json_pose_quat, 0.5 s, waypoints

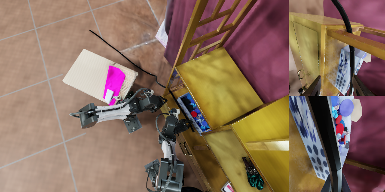R 324 2 469, 93 -6 -37, 37 0 93, 13. L 240 187 448, 78 -7 -62, 62 13 77, 51. Camera 6 -12 1526, 13 26 -96, 90 -44 0
{"right": {"position": [0.324, 0.002, 0.469], "rotation": [0.414, 0.595, 0.573, 0.381], "gripper": 0.013}, "left": {"position": [0.240, 0.187, 0.448], "rotation": [0.348, 0.606, 0.665, 0.263], "gripper": 0.051}}

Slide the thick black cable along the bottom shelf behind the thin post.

{"right": {"position": [0.329, -0.047, 0.468], "rotation": [0.404, 0.557, 0.623, 0.372], "gripper": 0.000}, "left": {"position": [0.265, 0.133, 0.453], "rotation": [0.396, 0.602, 0.631, 0.287], "gripper": 0.052}}
